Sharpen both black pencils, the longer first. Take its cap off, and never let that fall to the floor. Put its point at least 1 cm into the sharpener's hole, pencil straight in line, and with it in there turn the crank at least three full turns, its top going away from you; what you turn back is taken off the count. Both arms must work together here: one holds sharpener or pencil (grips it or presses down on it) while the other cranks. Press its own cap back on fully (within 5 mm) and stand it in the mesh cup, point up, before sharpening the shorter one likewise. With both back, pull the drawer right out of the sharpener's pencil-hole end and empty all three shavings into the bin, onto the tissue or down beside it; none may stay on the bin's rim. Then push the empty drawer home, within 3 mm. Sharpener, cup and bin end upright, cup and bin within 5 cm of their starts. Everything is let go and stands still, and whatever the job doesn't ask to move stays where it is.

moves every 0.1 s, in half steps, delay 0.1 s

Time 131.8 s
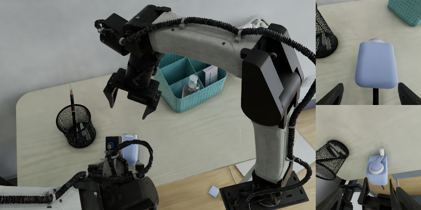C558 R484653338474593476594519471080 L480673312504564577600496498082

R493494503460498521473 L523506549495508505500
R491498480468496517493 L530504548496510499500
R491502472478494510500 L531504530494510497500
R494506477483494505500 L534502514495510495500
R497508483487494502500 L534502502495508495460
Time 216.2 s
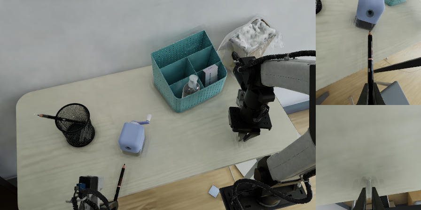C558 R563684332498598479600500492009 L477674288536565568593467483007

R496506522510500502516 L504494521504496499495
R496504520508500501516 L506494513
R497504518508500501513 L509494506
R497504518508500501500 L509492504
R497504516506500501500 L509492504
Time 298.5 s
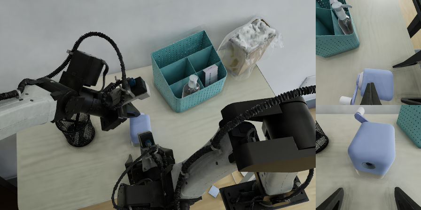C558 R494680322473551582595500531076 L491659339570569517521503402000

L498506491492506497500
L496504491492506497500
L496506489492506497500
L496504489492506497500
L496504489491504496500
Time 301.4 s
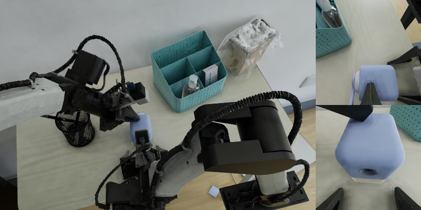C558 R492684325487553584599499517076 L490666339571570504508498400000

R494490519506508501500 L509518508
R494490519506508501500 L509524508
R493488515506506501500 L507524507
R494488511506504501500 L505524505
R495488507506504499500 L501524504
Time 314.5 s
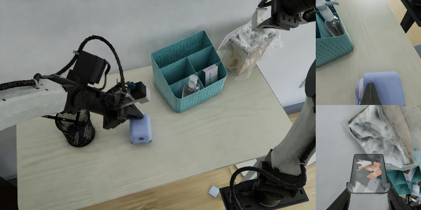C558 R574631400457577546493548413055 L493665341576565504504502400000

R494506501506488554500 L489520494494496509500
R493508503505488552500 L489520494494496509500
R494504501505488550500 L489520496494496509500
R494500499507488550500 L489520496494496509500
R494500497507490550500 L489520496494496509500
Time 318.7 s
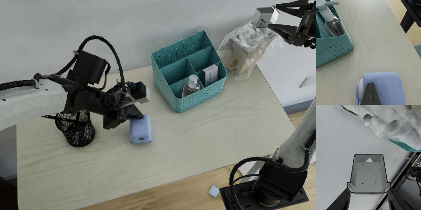C558 R581629399414513549460543419055 L493665341576565504504502400000

R474496509480502452500 L489520496494496509500
R475506512485502448500 L489520496494496509500
R479508512488504445500 L489520494494496509500
R485508514492504444500 L489520494494496509500
R487504514497504440500 L489520494494496509500
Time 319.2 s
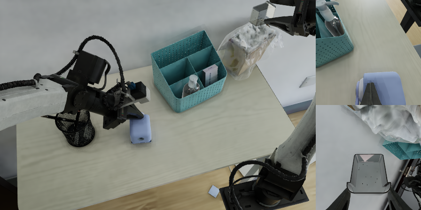C558 R576626398421540546472543414055 L493665341576565504504502400000

R489500516501502439500 L489520496494496509500
R492494519503502438500 L489520494494496509500
R494492519503502438500 L489520494494496509500
R496494520504504436500 L489520494494496509500
R497496518504504436500 L489520496494496509500
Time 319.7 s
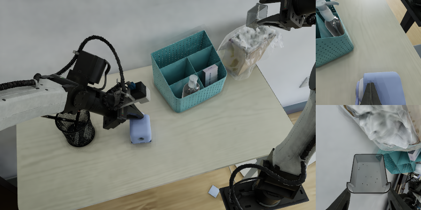C558 R571627398435563543486546412055 L493665341576565504504502400000

R499496516504504436500 L489520496494496509500
R501496518506504436500 L489520496494496509500
R505494517507506438500 L489520494494496509500
R511492516507506452500 L489520494494496509500
R513488519509506453500 L489520496494496509500
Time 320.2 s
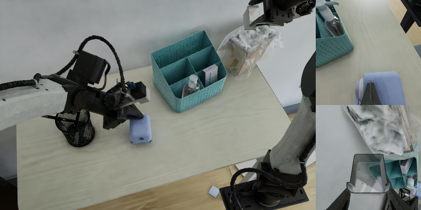C558 R567629398458581540504546411055 L493665341576565504504502400000

R512488521509506451500 L489520496494496509500
R507484520508506457500 L489520494494496509500
R507480520510504459500 L489520494494496509500
R511480518509506461500 L489520496494496509500
R514482515510506467500 L489520496494496509500
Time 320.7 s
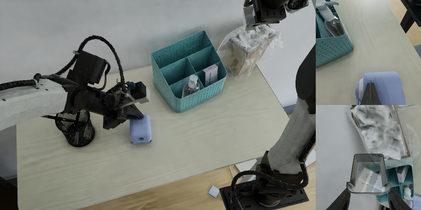C558 R565630399477589539514543411055 L493665341576565504504502400000

R514482515508506477500 L489520494494496509500
R516480515509506483500 L489520494494496509500
R516480515509506485500 L489520494494496509500
R512478514508504487500 L489520496494496509500
R512478514508504487500 L489520496494496509500
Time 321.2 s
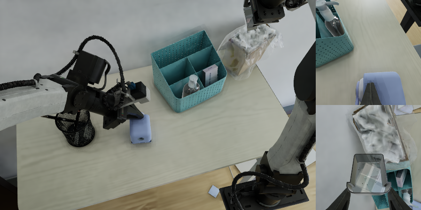C558 R565630399484590540517542411055 L493665341576565504504502400000

R508480512508502489500 L489520496494496509500
R505490507505502493500 L489520494494496509500
R501496504 L489520494494496509500
R501496504 L489520494494496509500
R499496504 L489520496494496509500
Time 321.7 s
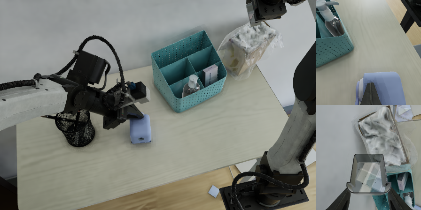C558 R567628400489590542517543412055 L493665341576565504504502400000

R497496504 L489520496494496509500
R497496504 L489520496494496509500
R497496504 L489520494494496509500
R499496504 L489520494494496509500
R499498504 L489520494494496509500
R499498504 L489520496494496509500
L489520496494496509500
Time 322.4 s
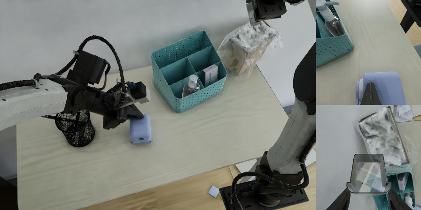C558 R567628400489590543517544412055 L493665341576565504504502400000

L489520494494496509500
L489520494494496509500
L489520494494496509500
R503494484503492494500 L489520496494496509500
R508486469508484489500 L489520496494496509500
R514480446514474480500 L489520496494496509500
R519482428515466472500 L489520494494496509500
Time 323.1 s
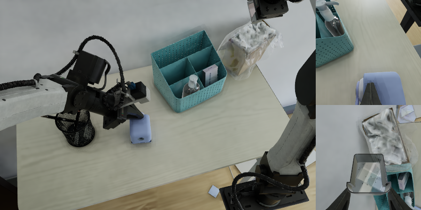C558 R566624398489588546521548415055 L493665341576565504504502400000

R511494421516462468500 L489520494494496509500
R500506423517460464500 L489520494494496509500
R500518447509470471500 L489520496494496509500
R484526454509472473500 L489520496494496509500
R471534456509472475500 L489520496494496509500
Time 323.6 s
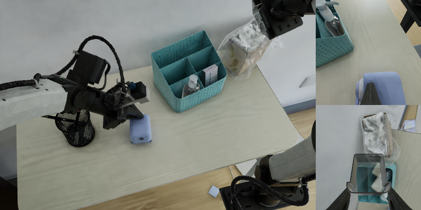C558 R566619382492583556543553427055 L493665341576565504504502400000

R462544440509472473500 L489520494494496509500
R477530459508480479500 L489520494494496509500
R478526465508484479500 L489520496494496509500
R472534466508486477500 L489520496494496509500
R458548450506482477500 L489520496494496509500
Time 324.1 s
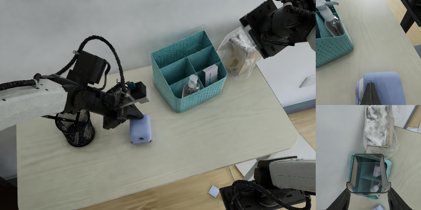C558 R559621372491579560558553438055 L493665341576565504504502400000

R473540460506488481500 L489520494494496509500
R478534463508492481500 L489520494494496509500
R472540464508494481500 L489520496494496509500
R458550452508490479500 L489520496494496509500
R476542465505498483500 L489520496494496509500
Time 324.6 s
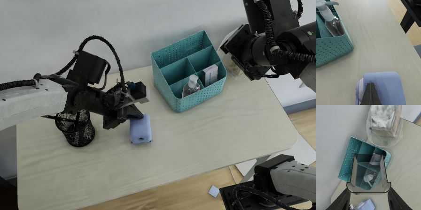C558 R547627360489576564573550453055 L493665341576565504504502400000

R480538468507500483500 L491520494494496509500
R476540467507502483500 L489520494494496509500
R462550454508498481500 L489520496494496509500
R478542467507502483500 L489520496494496509500
R483542468509504483500 L489520496494496509500
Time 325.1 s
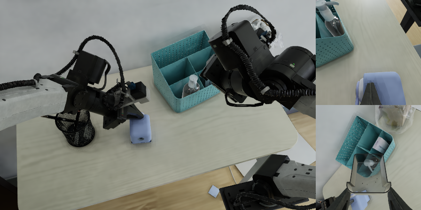C558 R536632349486574566581547465055 L493665341576565504504502400000

R480542466510504481500 L489520494494496509500
R468548453510500479500 L489520496494496509500
R481544468508504479500 L489520494494496509500
R489552470509506475500 L489520496494496509500
R488558465509504471500 L489520494494496509500
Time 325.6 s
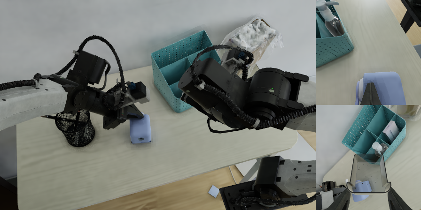C558 R526635341482570569584548474055 L493665341576565504504502400000

R478562453512498468500 L489520496494496509500
R492554468512500470500 L489520494494496509500
R497552471514502470500 L489520494494496509500
R492550468516500470500 L489520494494496509500
R480556456519494465500 L489520496494496509500
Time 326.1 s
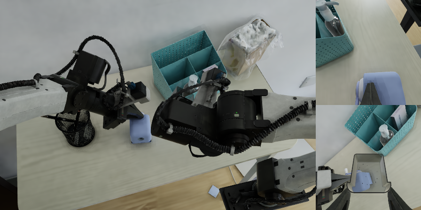C558 R515641331482568571588543481055 L493665341576565504504502400000

R491546472516496468500 L489520496494496509500
R490538476520496471500 L489520496494496509500
R484532475521494473500 L489520494494496509500
R468538462524486470500 L489520494494496509500
R480530474522490471500 L489520494494496509500
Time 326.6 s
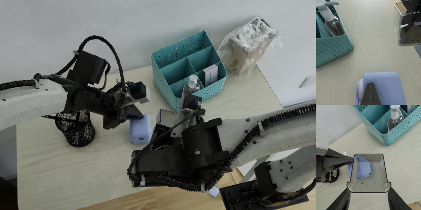C558 R507650320482566573594534492055 L493665341576565504504502400000

R480530478525488472500 L489520496494496509500
R474532477528484471500 L489520496494496509500
R472536475528482469500 L489520496494496509500
R477542482530476467500 L489520494494496509500
R481542490535470466500 L489520494494496509500
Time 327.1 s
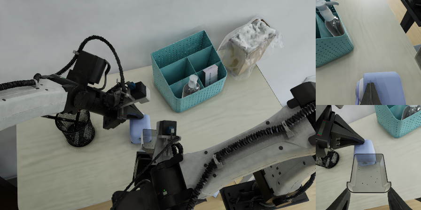C558 R498657312481562576597523505055 L493665341576565504504502400000

R486558499538466460500 L489520494494496509500
R495576505539462454500 L489520496494496509500
R507590516534470458500 L489520496494496509500
R511584520528480469500 L489520494494496509500
R511572520522486478500 L489520494494496509500
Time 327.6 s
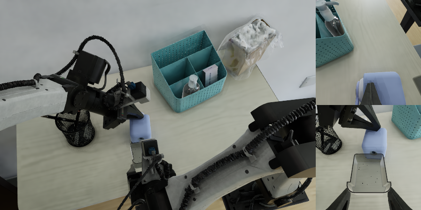C558 R494668309474556579596509525055 L493665341576565504504502400000

R514558521520492481500 L489520494494496509500
R518550524520494481500 L489520496494496509500
R522546524518496481500 L489520496494496509500
R528544525518498479500 L489520496494496509500
R530538526518498479500 L489520494494496509500
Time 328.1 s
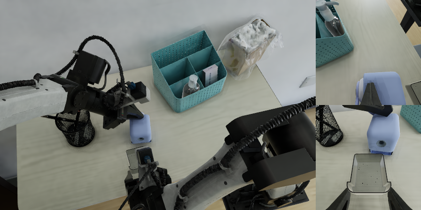C558 R491676308470555578595509530055 L493665341576565504504502400000

R532538526518500479500 L489520494494496509500
R535536529518500479500 L489520494494496509500
R537538529518500477500 L489520496494496509500
R539538532518500477500 L489520496494496509500
R537532531518500477500 L489520496494496509500
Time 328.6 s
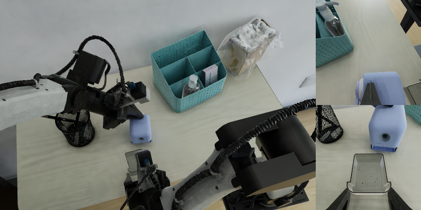C558 R490680308469554578595510531055 L493665341576565504504502400000

R539526530518502477500 L489520494494496509500
R539522530518502477500 L489520494494496509500
R539522530518502477500 L489520494494496509500
R540520528518502477500 L489520496494496509500
R540520528518502477500 L489520496494496509500
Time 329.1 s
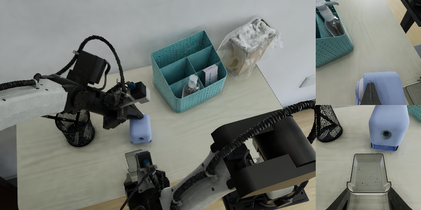C558 R490681309469554578595509531055 L493665341576565504504502400000

R536516525514502478500 L489520496494496509500
R527508517511500484500 L489520494494496509500
R517502509506500489500 L489520494494496509500
R511500504503498492500 L489520494494496509500
R506502501 L489520496494496509500
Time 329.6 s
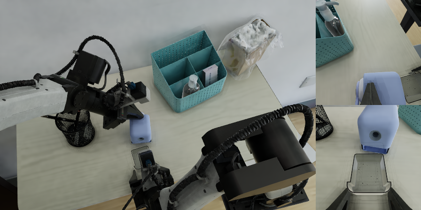C558 R494683312474551582595499530055 L493665341576565504504502400000

L489520496494496509500
L489520496494496509500
L489520494494496509500
L489520494494496509500
R499502508498504502500 L489520494494496509500
R495504515500508502500 L489520496494496509500
R494504519500510502500 L489520496494496509500
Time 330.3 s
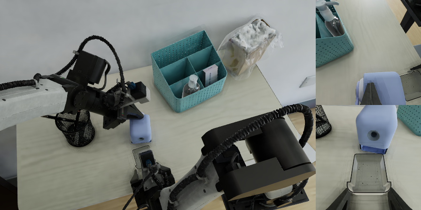C558 R495683313476551583595497530055 L493665341576565504504502400000

R491504517498510502500 L489520494494496509500
R486502510495508503500 L489520494494496509500
R484502507495506505500 L489520494494496509500
R486498501495504507500 L489520496494496509500
R484494497494502509500 L489520496494496509500
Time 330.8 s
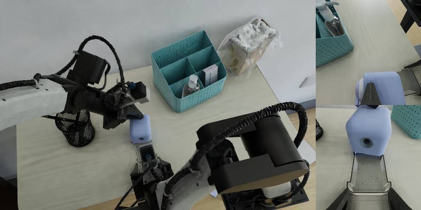C558 R496683317480549585597495525055 L493665341576565504504502400000

R485488495494502511500 L489520496494496509500
R483482495494502513500 L489520494494496509500
R483484495494502513500 L489520494494496509500
R483484495494502513500 L489520494494496509500
R485484495494502513500 L489520494494496509500
R483484495494502513500 L489520496494496509500
R483484495494502513500 L489520496494496509500
R485486495494500511500 L489520496494496509500
R487490495494500509500 L489520494494496509500
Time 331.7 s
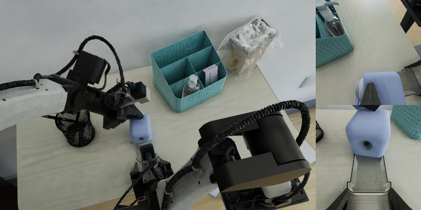C558 R495683317480550584597497525055 L493665341576565504504502400000

R489490496497500508500 L489520494494496509500
R491492496499500506500 L489520496494496509500
R490494498 L489520496494496509500
R492494499 L489520494494496509500
R492494499 L489520494494496509500
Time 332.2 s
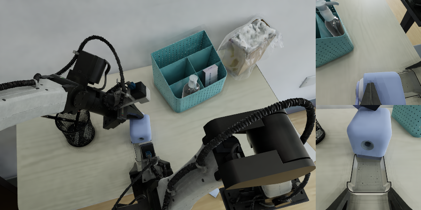C558 R495682316479552583597500525055 L493665341576565504504502400000

R494494499 L489520494494496509500
R494494499 L489520496494496509500
R496494499 L489520496494496509500
R496496501 L489520494494496509500
R498496502 L489520494494496509500
R498496502 L489520494494496509500
R498496502 L489520494494496509500
R498496502 L489520494494496509500
R498496502 L489520494494496509500
R498496502 L487520495494496509500
L487520494494496509500
L489520494494496509500
L489520492494496509500
R495498507502502502500 L489520494492496511500
R492498513502506502500 L487520494492496511500
R493498515502506502500 L487520494492496511500
R497500516502506500500 L487520492492496511500
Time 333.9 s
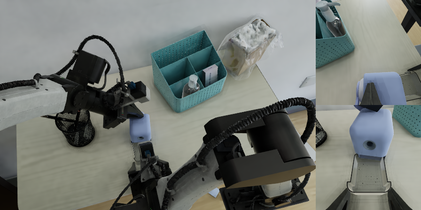C558 R493681317479552583597502524055 L493665342576564506505503400000

R507504516502506498500 L488522490492496511500
R511504516503506496500 L488522490490496510500
R513504519503506496500 L488522490490496510500
R512506521503506496500 L488522488490496510500
R510508524503508494500 L488520488490498510500
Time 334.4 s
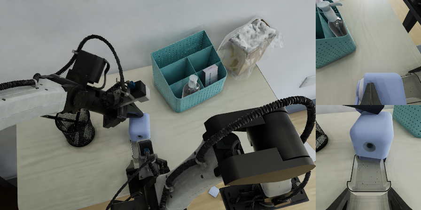C558 R493681317479551583597504522055 L492665342576564506505504400000

R509512526503510494500 L488522488490498510500
R512512525503510492500 L488522486488498510500
R511516527504510491500 L489522484488498510500
R511518528504510491500 L487522481488498510500
R510520532504512489500 L487522481488498510500
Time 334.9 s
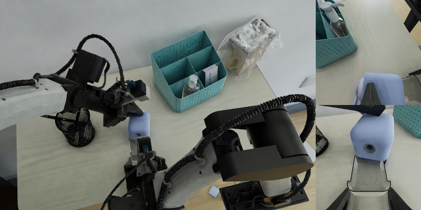C558 R491680319480552583598506520055 L492665343576564508506505400000

R516522525504510489500 L487524481486498510500
R519524520505508487500 L488524479486498510500
R522524514503506486500 L488524479486498510500
R522524514503506486500 L488524479486498510500
R522524514503506486500 L488524479486498510500
R522524514503506486500 L488524479486498510500
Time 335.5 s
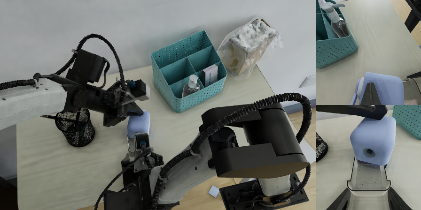C558 R490680321481551584598507517055 L493665343576564508506506400000

R524522511503504486500 L488524479486498510500
R525520507500502488500 L488522479486498510500
R524518504498502489500 L488522479486498510500
R524518504498502489500 L488522479486498510500
R522516504498502491500 L488522479486498510500
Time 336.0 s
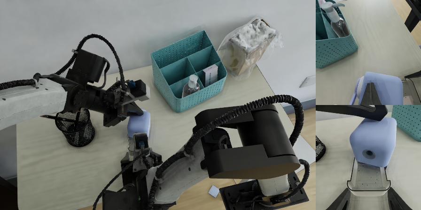C558 R490681322483549585599505516055 L492665343576564508506506400000

R522516504498502491500 L488522479486498510500
R520514502495502493500 L488522479486498510500
R518514501495502493500 L488522479486498510500
R512510500497500495500 L488522479486498510500
R497504493 L489520482488498508500
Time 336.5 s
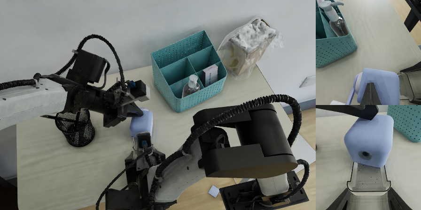C558 R493682324487549586599501514055 L492665343576565507506505400000

R492504488 L487520483488498508500
R492504488 L489520484488498508500
R492504488 L489520484488498508500
R492504488 L489520484488498508500
R494504491 L489520484488498508500
R495504493 L489520484488498508500
R495504493 L489520484488498508500
R495504493 L489520484488498508500
R495502495 L489518484488498508500
R495502495 L489520484488498508500
R495502495 L489520484488498508500
R494502497 L489520484488498508500
R495500495496506501500 L490520488488498508500
R497500495496514499500 L493522493488498508500
R495500493496518499500 L497524495488498508500
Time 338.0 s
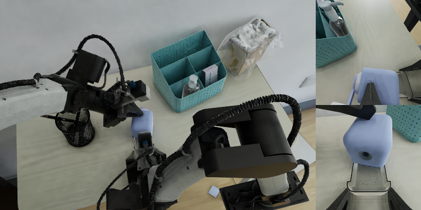C558 R494682324487549586599501514055 L492665343576565507505505400000

R495500495498518500500 L500524500490498508500
R499496496498518502500 L498524500490498508500
R499496496498518502500 L496526499492498509500
R501496496498514502500 L494526497492498509500
R500496498500510500500 L494524497492498509500
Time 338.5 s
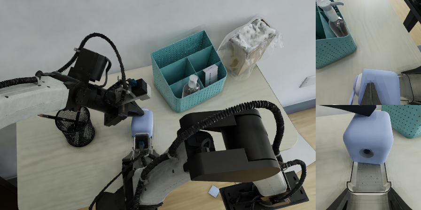C558 R492683323496550586600500505055 L493666343576565506505503400000

R502496498500506500500 L494524497494498509500
L494524497494498509500
L494524497494496509500
L494524497494496509500
L494524497494496509500
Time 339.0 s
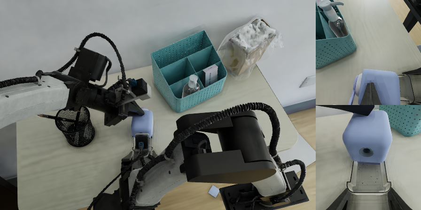C558 R492683323498551586600501502055 L493666343576565505505502400000

L494524497494498509500
L494524497494498509500
L494524497494498509500
L492524497494496509500
L492524497494496509500
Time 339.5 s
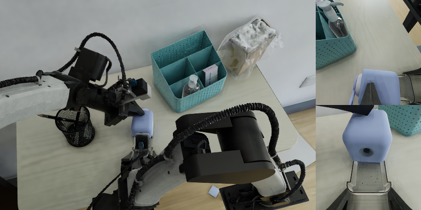C558 R492683323498551586600501501055 L493666343576565505505502400000

L492524497494496509500
R502496502 L492524497494496509500
R502494502500500500500 L492524497494496509500
R501494506 L492524497494496509500
R501494508500502500500 L492524497494496509500
R500494510500504500500 L492524497494496509500
R498494512 L492524497494496509500
R497496514502504502500 L492524497494496509500
R497498518502506502500 L492524497494496509500
R496498524502508502500 L492524497494496509500
R495498528501510504500 L492524497494496509500
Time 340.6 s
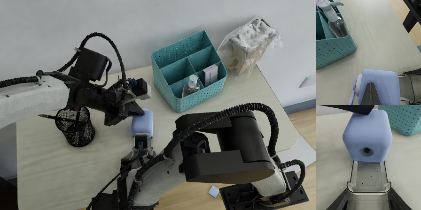C558 R492683323500551586600500501055 L493666343576565505505502400000

R496498524501508504500 L492524497494496509500
R495498517501506504500 L492524497494496509500
R495498513 L492524497494496509500
R495498513 L492526497494496509500
R495498513 L492524497494496509500
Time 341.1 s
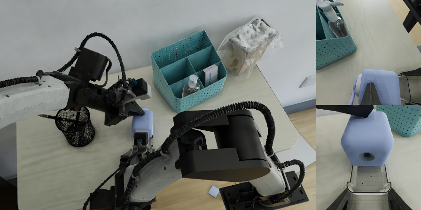C558 R492683325502552586600500498055 L493665343576564505505502400000

R495498513 L492524497494496509500
R496498511 L492524497494496509500
R495498507 L492526497494496509500
R495498503 L492526497494496509500
R495498503 L492524497494496509500
R496498501 L492524497494496509500
R496498501 L492524497494496509500
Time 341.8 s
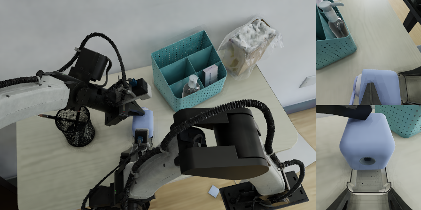C558 R492683326503552586600501496055 L493666343576564505505502400000

R496498499 L492524497494496509500
R496498499 L492524497494496509500
R496498499 L492524497494496509500
R496498499 L492524497494496509500
R496498499 L492524497494496509500
L492524497494496509500
R496500499 L492524497494496509500
R496500499502498500514 L492524497494496509500
R496500499502498500513 L492524497494496509500
R498498500502498500509 L492524497494496509500
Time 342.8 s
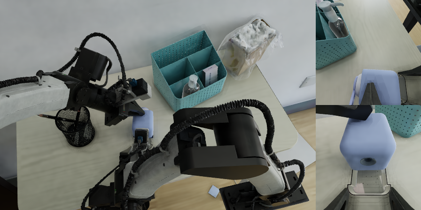C558 R492683326503552586600501496063 L493666343576564505505502400000

L492524497494496509500
L492524497494496509500
L492524497494496509500
L492524497494496509500
L492524497494496509500
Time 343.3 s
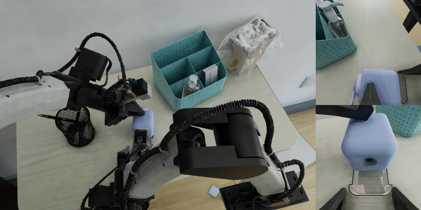C558 R492683326502551586600502496068 L493666343576564505505502400000

R502498488 L492524497494496509500
R504498476501498496500 L492524497494496509500
R505498470 L492524497494496509500
R507498465501500492500 L492524497494496509500
R504496476501502494495 L492524497494496509500
R505496487501504496495 L492524497494496509500
